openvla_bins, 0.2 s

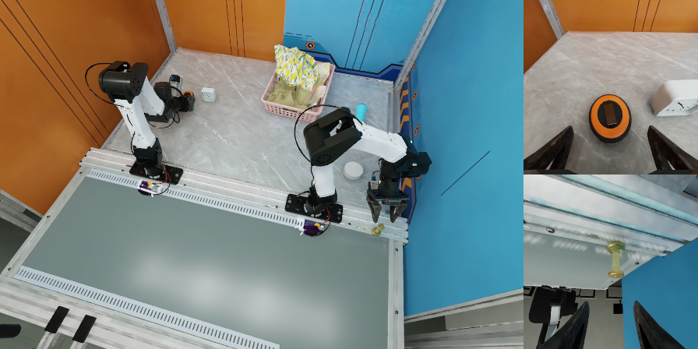R 379 138 856, 1 95 32, 100 -3 3, 52. L -348 -344 1238, 19 -49 85, 98 17 -12, 87. Camera 888, 0 -54 -84

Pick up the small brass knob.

129 132 133 129 128 127 143 127 125 120 130 128 128 244
